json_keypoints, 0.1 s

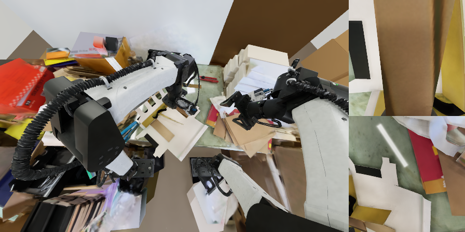R 226 -245 166, 35 28 -89, -60 -66 -44, 93. L 295 -13 106, 4 -3 -100, -75 65 -5, 29. Camera 52 -3 547, 38 -1 -92, -1 -100 1
{"right": {"points": [183.5, -278.1, 273.7, 260.1, -207.4, 191.5, 191.7, -282.7, 141.3]}, "left": {"points": [289.6, -9.2, 226.3, 276.1, 3.0, 105.1, 313.4, -29.3, 107.8]}}

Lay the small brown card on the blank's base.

{"right": {"points": [183.6, -278.0, 273.7, 260.3, -207.2, 191.6, 191.6, -282.8, 141.2]}, "left": {"points": [295.3, -13.1, 199.5, 280.5, 0.0, 79.1, 313.1, -29.2, 79.9]}}
